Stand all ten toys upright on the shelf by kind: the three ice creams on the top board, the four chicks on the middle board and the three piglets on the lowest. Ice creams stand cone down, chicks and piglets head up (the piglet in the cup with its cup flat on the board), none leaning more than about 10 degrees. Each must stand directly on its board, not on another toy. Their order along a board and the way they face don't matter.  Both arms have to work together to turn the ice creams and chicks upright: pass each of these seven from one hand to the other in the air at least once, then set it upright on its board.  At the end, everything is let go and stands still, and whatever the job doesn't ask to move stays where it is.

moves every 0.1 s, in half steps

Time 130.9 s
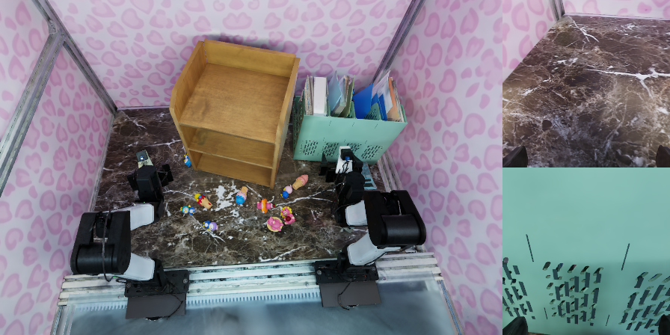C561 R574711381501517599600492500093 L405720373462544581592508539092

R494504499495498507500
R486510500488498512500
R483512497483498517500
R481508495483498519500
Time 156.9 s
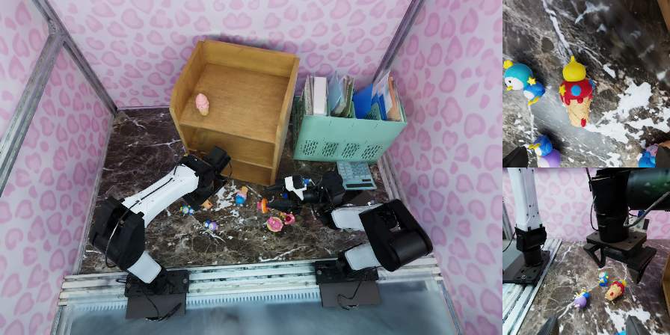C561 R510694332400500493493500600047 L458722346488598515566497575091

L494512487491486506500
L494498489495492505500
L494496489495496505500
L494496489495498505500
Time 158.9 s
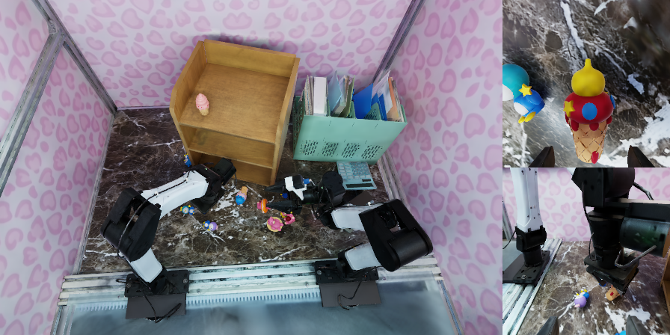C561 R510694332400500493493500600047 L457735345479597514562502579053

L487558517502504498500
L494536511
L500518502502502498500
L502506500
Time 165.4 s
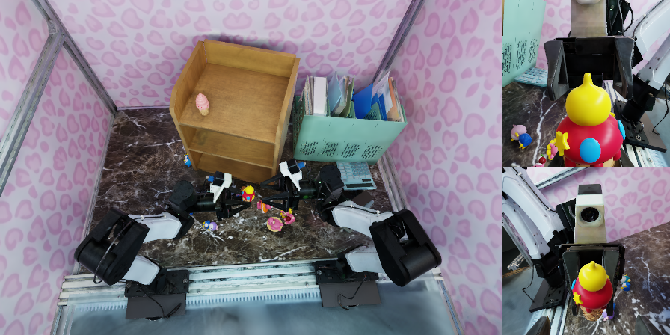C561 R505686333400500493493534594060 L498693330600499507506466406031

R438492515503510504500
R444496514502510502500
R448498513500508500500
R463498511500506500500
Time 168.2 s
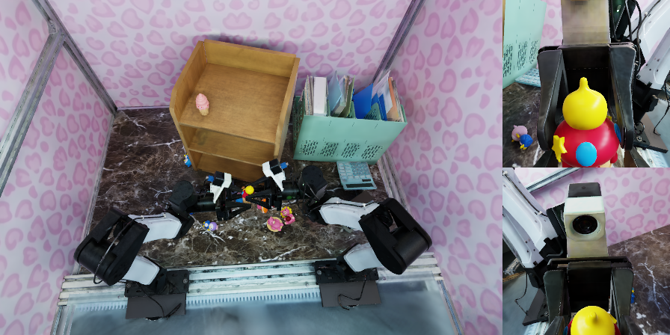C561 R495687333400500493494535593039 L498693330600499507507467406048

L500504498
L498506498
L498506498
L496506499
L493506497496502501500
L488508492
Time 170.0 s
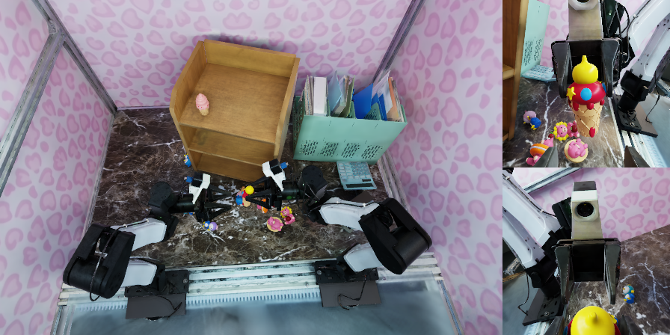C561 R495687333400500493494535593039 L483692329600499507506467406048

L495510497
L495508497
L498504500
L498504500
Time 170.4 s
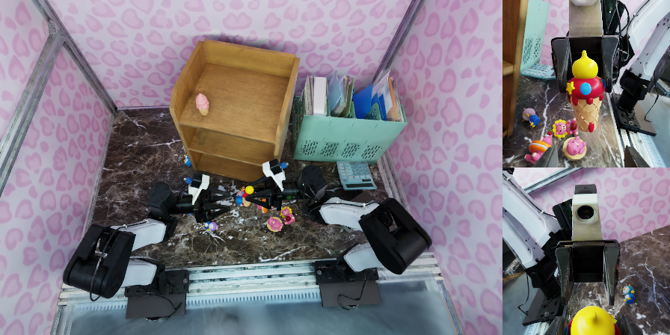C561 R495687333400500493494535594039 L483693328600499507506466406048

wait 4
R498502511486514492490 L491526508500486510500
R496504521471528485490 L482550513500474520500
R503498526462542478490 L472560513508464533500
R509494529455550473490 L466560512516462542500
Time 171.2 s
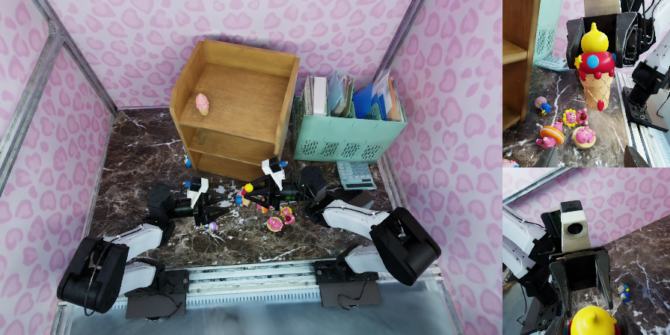C561 R494684334400504505506542591039 L480697329598506517518469407048

R515492528454554471490 L462564503520466553500
R517498527454554470490 L460574493517472562500
R519502525456552469490 L455582486515482575505
R521504527458552467490 L451580484517490584505
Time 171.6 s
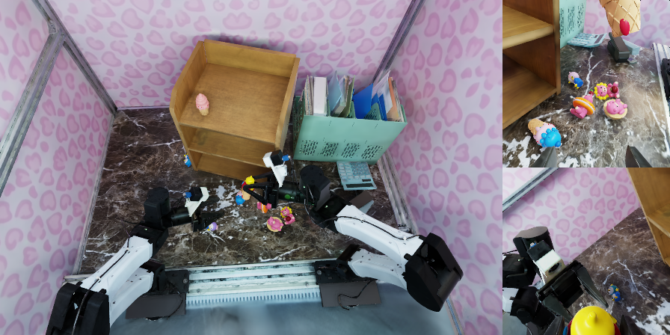C561 R495677337405516526530553580039 L475704328590528533537489408051

R523508526461550464490 L444576481517506597500
R523510526465550463490 L439580474514520605500
R527510524469552463490 L434574473511536610500
R528508523473552462490 L432566469511550610500
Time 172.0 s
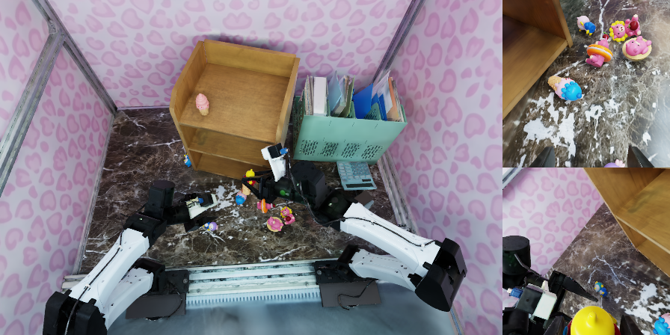C561 R495673340415532542553556564039 L469712328572562531529514405052

R535498524479554459490 L432558469506564605500
R539494528483556458490 L432548469503574599500
R548488528490562453490 L436536471498582590500
R554482529497568450490 L440530472492588583500
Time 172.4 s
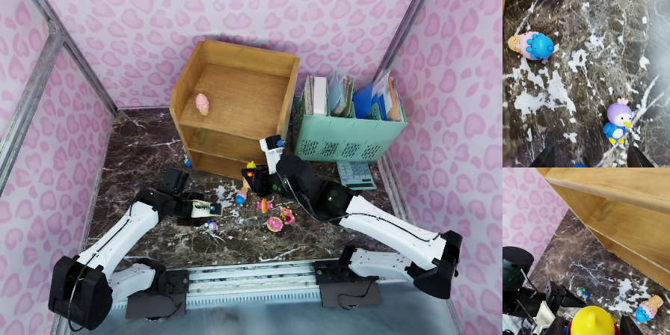C561 R496665342434547558575547547039 L462720327543589513489520403052

R558464532510576443490 L447526475486586571505
R565446537522584439490 L451520476483582564505
R563426538538588440490 L462512480484562546500
R563412536553590442490 L473502482487544531500
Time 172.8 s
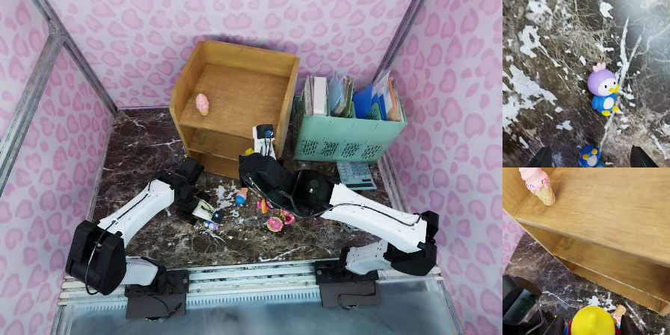C561 R496652346468549581594525522039 L457725327520598497453507412056

R556416529564582446490 L483494485491522516500
R547416524568576449490 L493490485495508505500
R538442522554556460490 L497490484494504503500
R526460520538538471490 L497490484494502503500
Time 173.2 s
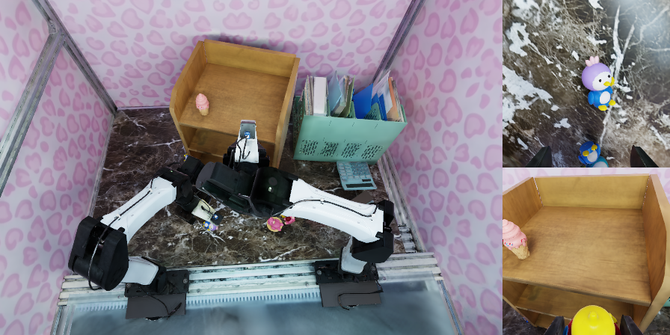C561 R495642349503529596600504496039 L457725327517599496449505414056

R528478511523524480490 L497490484494502501500
R525482506514516487490 L497490484494504503500
R523490504510510490490 L497490484494504503500
R519496503506508491490 L497490484494504503500
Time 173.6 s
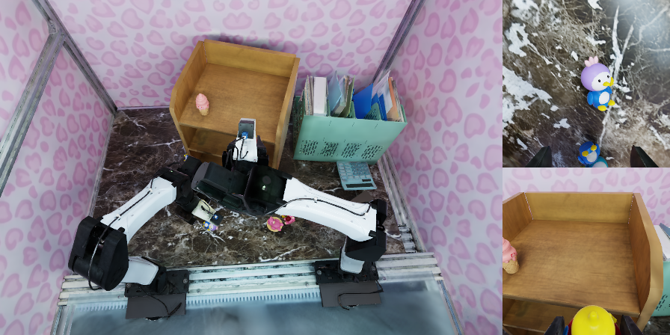C561 R497639350509523597600501491039 L456725327516599495449505414056

R517500503506506491490 L498490486
R516500501505506491490 L498490488
R514500502505506491490 L497492492
R512498500503504493490 L497496496
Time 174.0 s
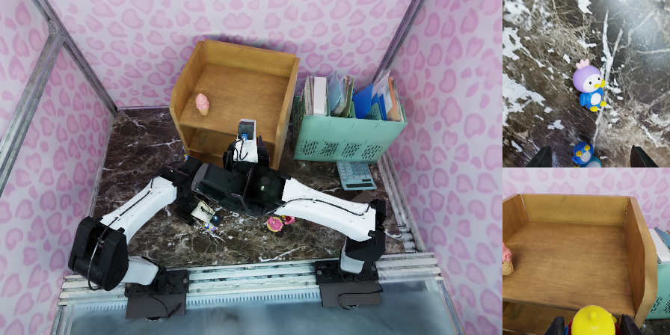C561 R498639350511521597599498489039 L456724325515599493448502415056

R508500501
hold
L501498504
hold
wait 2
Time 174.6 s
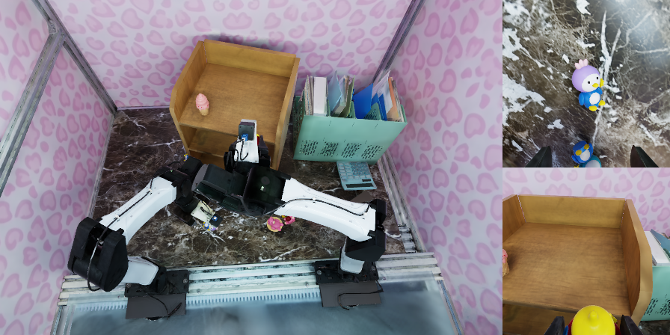C561 R499639350512520597599497488039 L456724325515599493448502415056

hold
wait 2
R499500508498498502490
R497500519497496505490
R497496527497496507490
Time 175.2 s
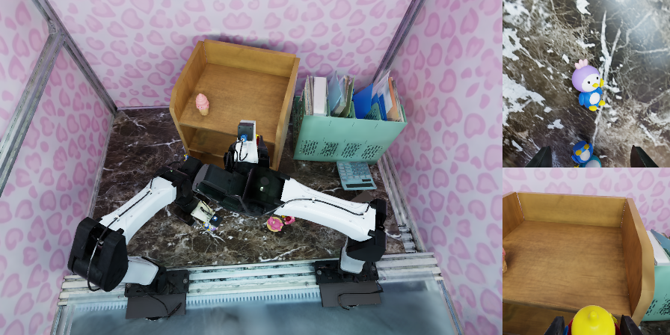C561 R499641351513520597599496488039 L456724325515599493448502415056

R496490533497494509490
R492490536497494509490
R490492534497492507490
R486494537499490506490
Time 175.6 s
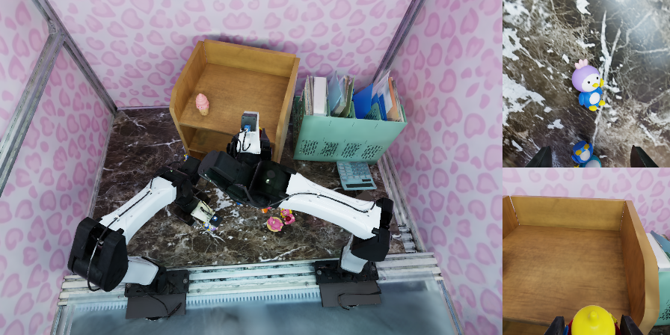C561 R500641357514520597599497487039 L456724325515599493448502415056

R488496537499490506490
R487496541501490508490
R486496545501490508490
R482504550501490506490
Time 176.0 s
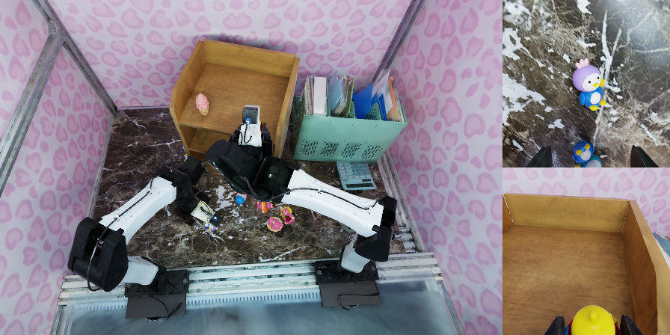C561 R501643363514520597599495487039 L456724325515599493448502415056

R479508554499488506490
R480508558501488506490
R479510565501488506490
R484510558501490508490
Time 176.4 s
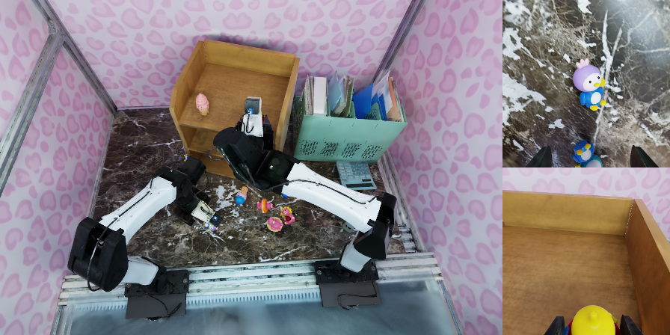C561 R502646372515520597599495486039 L456724325515599493448502415056

R487506551504490510490
R483512529504490510490
R480516514504492510490
R478512504504492510490
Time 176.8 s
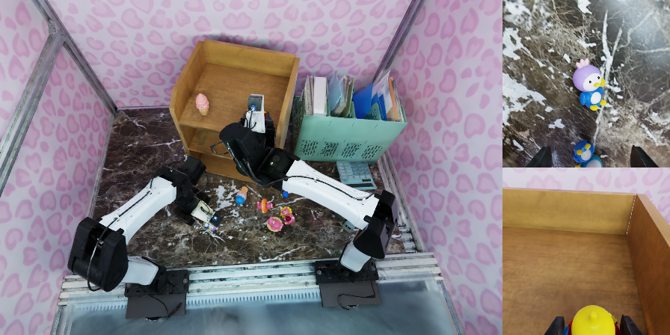C561 R504649377515520597599496485039 L456724325515599493448502415056

R480508501504492510490
R484506501501492506490
R486508500498492500490
R484508503498492500490
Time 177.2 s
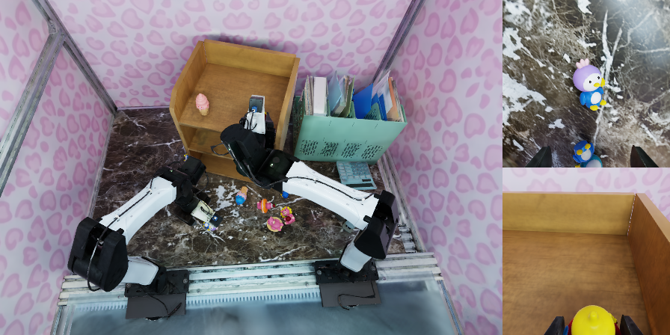C561 R503650377515519597599499485039 L456724325515599493448502415056

R484508503498492498490
R484508503498492500490
R484508503498492500490
R484508501498492498490
R486508500498492498490
R486508500496494499490
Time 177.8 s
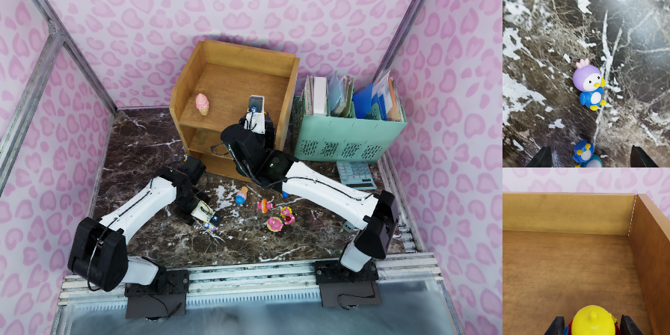C561 R503650377515518597599499485039 L456724325515599493448502415056

R490506500496494501490
R490506500
R490506500
R492506499
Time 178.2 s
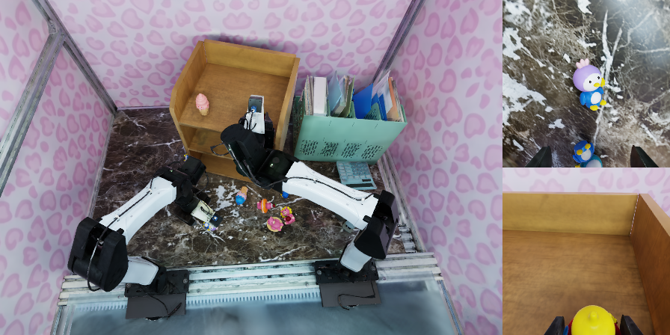C561 R503650377513519597599499487039 L456724325515599493448502415056

R494506501
R496506501
R498506500
R500506500
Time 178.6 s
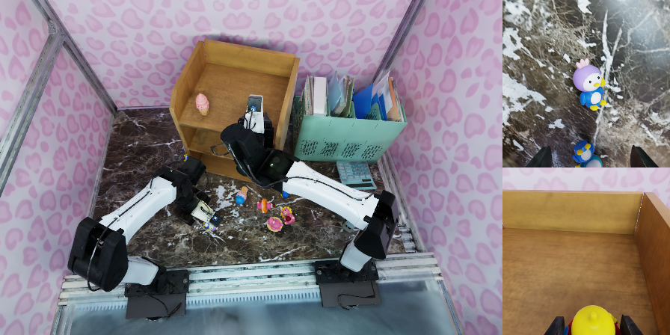C561 R502650377512520597599499488039 L456724325515599493448502415056

R500506500
R500506500
R500506500
R500506500
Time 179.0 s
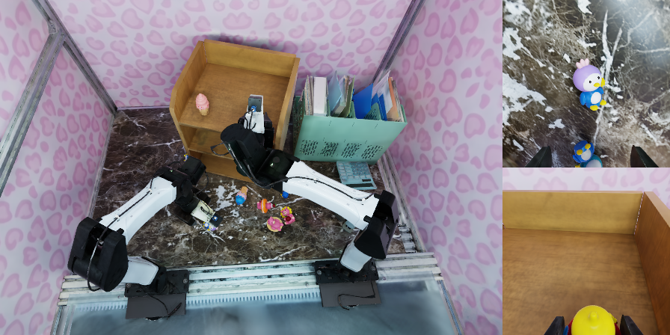C561 R502650377512520597599500488039 L456724325515599493448502415056

R500506500
R500504500
R500506500
R500504500
R500504500499502496515 L514516500501496494500
R500504502499502496515 L527532501500494490500
R502504498499502496514 L532554496500494488496
R505486495505504503500 L535568490498496488500
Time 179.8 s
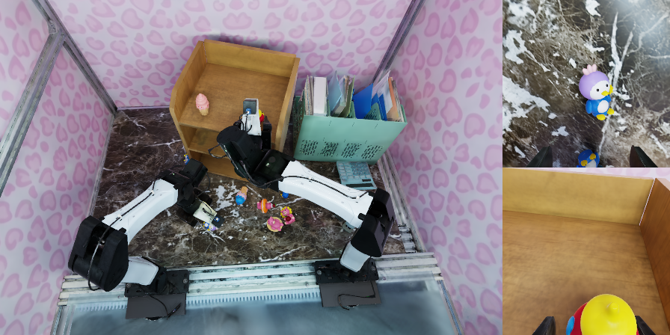C561 R501655377512524596599492490052 L458728326518598495449505414054

R512460486510506512500 L527576489499496492500
R515450481513508516500 L521576492499496496500
R519442470513510516500 L517566493498496498500
R526436461513512516500 L513558494
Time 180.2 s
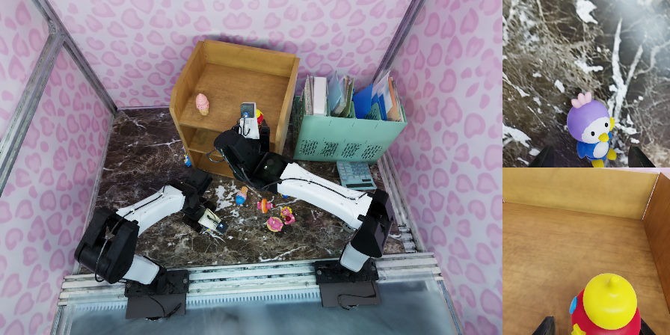C561 R499656374511525596599490491052 L460738324518598494449504414053

R528430450515512516500 L508536497498498498500
R528426442515514516500 L504520497
R527424434515514514500 L501508496
R524422431515514514500 L498506490496500501500
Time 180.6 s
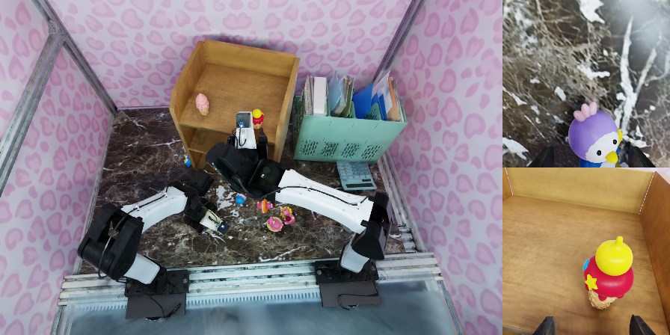C561 R497654365511526596599489492052 L461741324518598495449505414053

R525424433517514513500 L498506488
R527430436516514511500 L498506488
R523438447514512510500 L498506488
R520442452514510510500 L498506488
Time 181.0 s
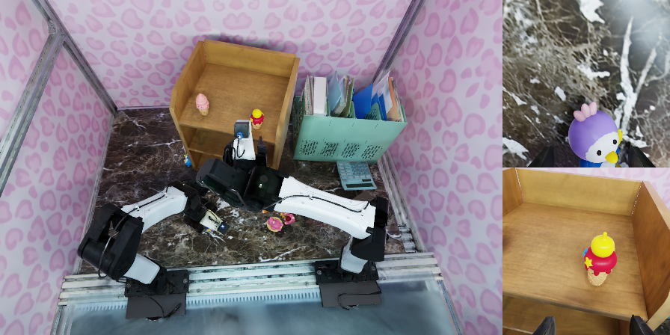C561 R496648354510525596599491492052 L461741324518598495449505414053

R519446468514510512500 L498506488
R519448482513508514500 L498506488
R521452494513508514500 L498506488
R520456500513508514500 L498504490
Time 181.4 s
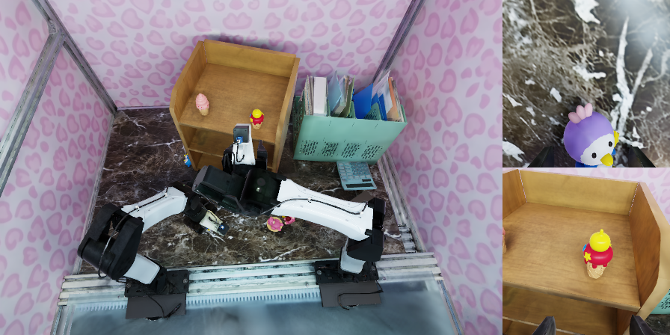C561 R497647351510525596599491492052 L460741324518598495449505414053

R516458501515508514500 L499502494
R514456502515508514500 L499502496
R514456502515508514500 L499502496
R514456502515508514500 L499502496
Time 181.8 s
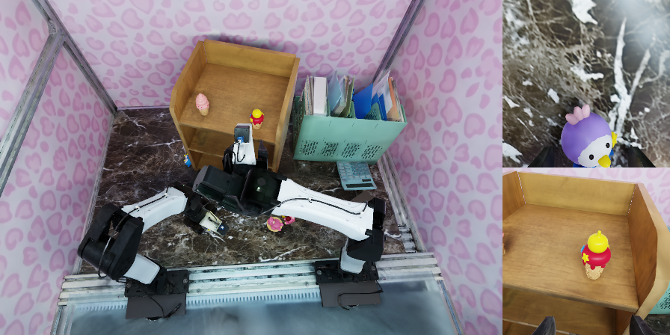C561 R497646351511524596599492491053 L460741323518598494449504414053

R513462502512506512500
R510470500510504510500
R508478501505502507500
R508482499503500506500
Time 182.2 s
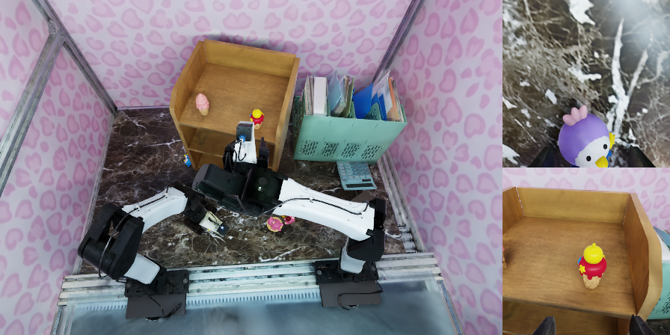C561 R498643351512520597599496488053 L460741323518598494449504414053

R508488499
R506492499
hold
R498506500
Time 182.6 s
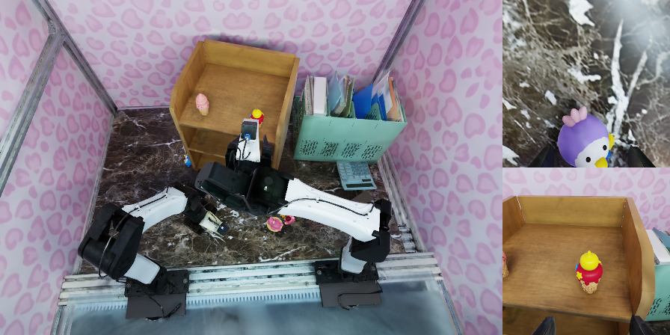C561 R499640351512520597599500488053 L460741323518598493449504414053

R496510501
R496510501
R496510501
R496510501
R496510501
R496510501
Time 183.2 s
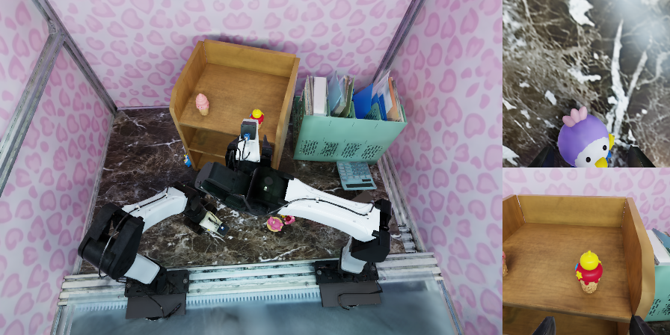C561 R499640351512520597599498488053 L460741323518598493449504414053

R496508501
R496506501
R496506501
R496506501
R496504501 L500500500500500500460
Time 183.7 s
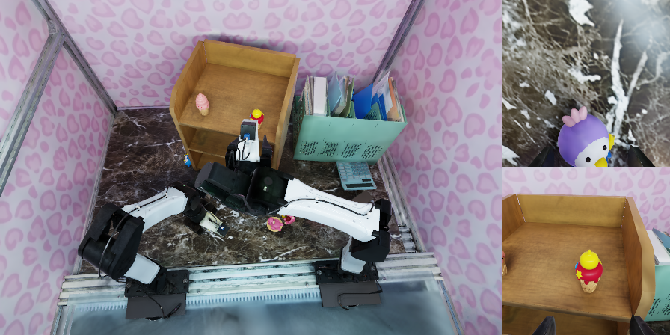C561 R499641351512520597599498488053 L460741323518598493449504414044

R496506501 L500500500500500500460
R496504501 L500500500500500500467
L500500500500500500470
L500500502500500500470
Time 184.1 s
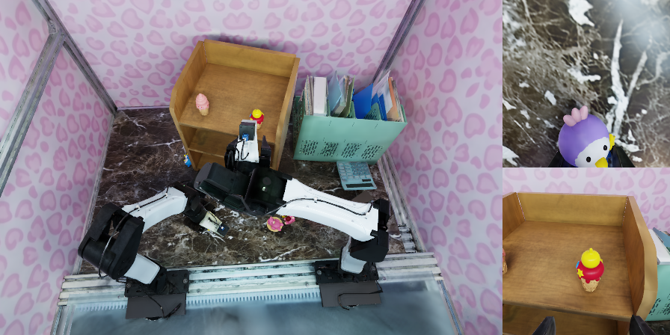C561 R499641351512520597599498489053 L460741323518598493449503414031

L500500500500500500470
R489518498484484511500 L497482494496498499490
R477534498469468522500 L492464489492494499490
R472548489457448534506 L499434494495486493490
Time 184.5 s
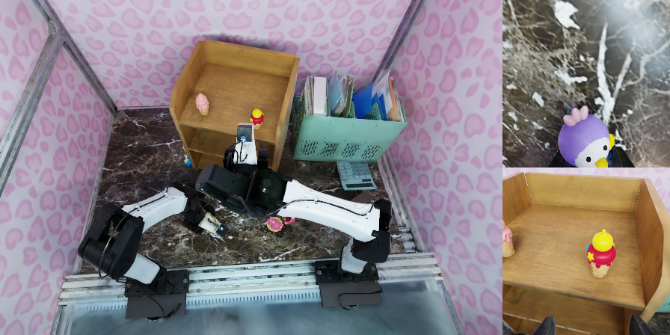C561 R496648350503530595600498497054 L459740321517598489450499413031

R470540479451434547506 L510406510502480487490
R475530476459430554506 L532398533516460467490
R471522473465428557500 L547404547524444453490
R467522473477430555505 L553414548525430435490
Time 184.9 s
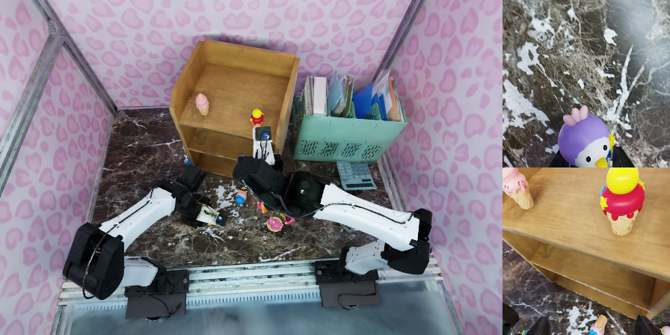C561 R499658348470549582595520523061 L463727324532595501469512406031

R465518474487432553500 L562420552525424422490
R468510477497438549505 L566414553521426409490
R470498479504442548500 L572402560519430401490
R472486481510448547500 L574386564518442393490
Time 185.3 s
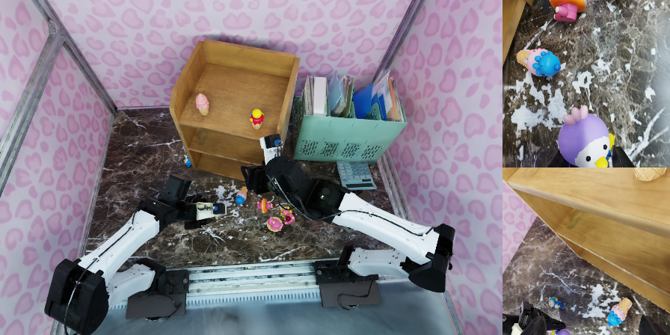C561 R499670346444550566583537542066 L469720327560577523512520403031

R476480482516452544500 L572374560517454387490
R478476481519456541506 L567376555513468390490
R481472483523458541506 L564380550510480395490
R483470485525460538506 L558378543512494405490
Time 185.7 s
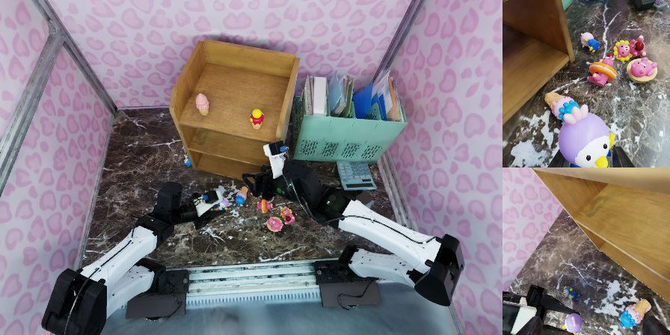C561 R499677345428541555569547555072 L477713332582545535538503408031

R485466484529462538500 L555376535513504410490
R483474487528462534505 L548370532516512420490
R481482487528464530500 L546368529519518426490
R485480486530464529505 L539384526520518440490
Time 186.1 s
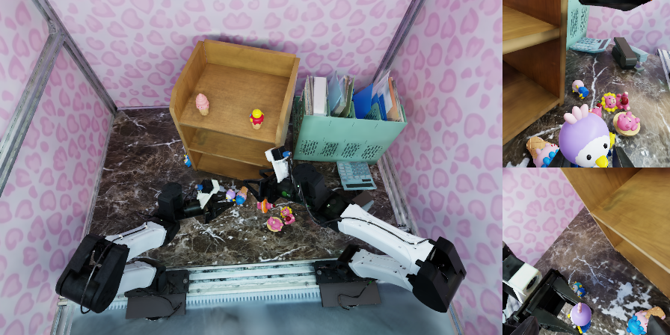C561 R499682344417532546556550567077 L484706336594518530533482408031

R487478484533464529500 L530404521518518452490
R493476483536464530500 L517424517521510468490
R495474483538466530500 L509438517523502480490
R495474483537466528506 L503446516526496487490
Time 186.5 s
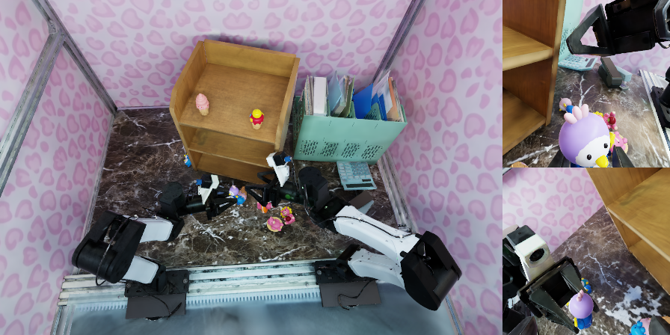C561 R499687343409522536542549577081 L486703337597508525526475407031

R497474480537468526506 L501454516525494492490
R497474482537470524506 L500460514523494494490
R501476482536472522500 L498462514521494494490
R501476482536472520500 L499462516521494494490
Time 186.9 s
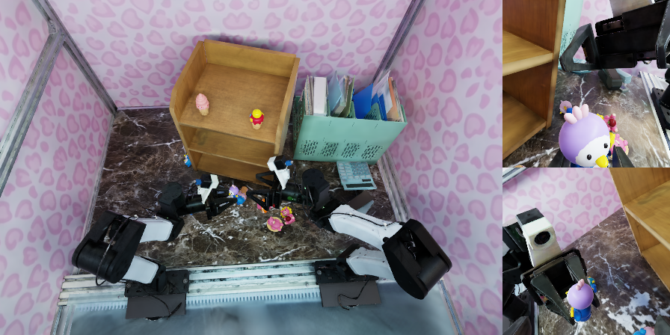C561 R499691342404514526529544585087 L486702337597507525526476407031

R503478481534474518500 L499462516521494494490
R501480484531476517505 L500462514521494494490
R503486485529478515505 L500464514519494495490
R500484490522486512500 L500466514517496495490
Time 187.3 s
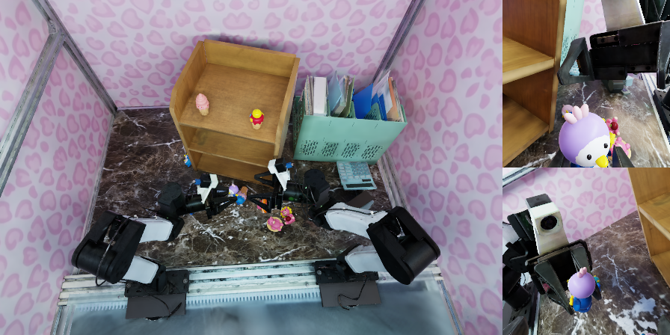C561 R499693341402509518520539590091 L486700338596505526527479406031

R499480494516492511500 L500474510513496496490
R499474494514494510500 L499484506508498499490
R501476496512496508500 L500496500
R501478496510496508500
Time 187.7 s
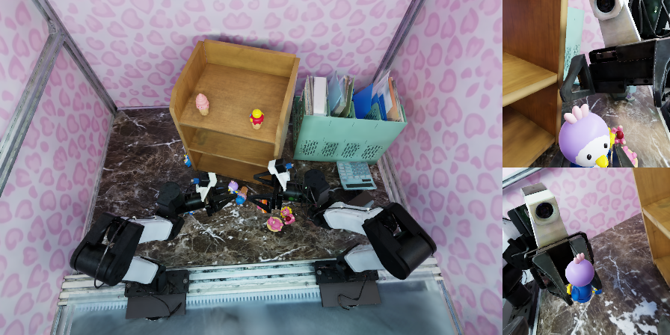C561 R499693341402507516517538591091 L486697339596501528527484405031

R501478496509496506500 L500506500
R501480496509496506500 L500508500
R501480496509498506500 L500508500
R502482498507498507500 L500506500
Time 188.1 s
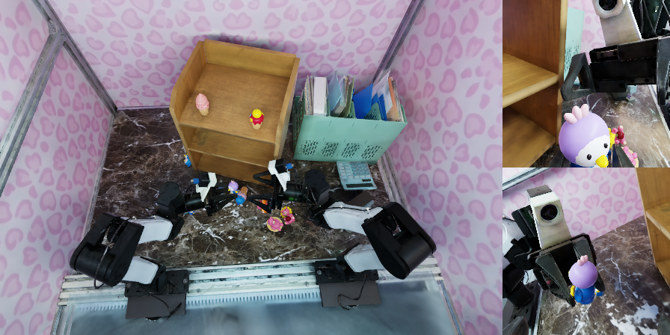C561 R498692340401505515516536592091 L486697339596501528528485405031

R502486500507500505500 L500506500
R502492500 L500506500
hold
hold
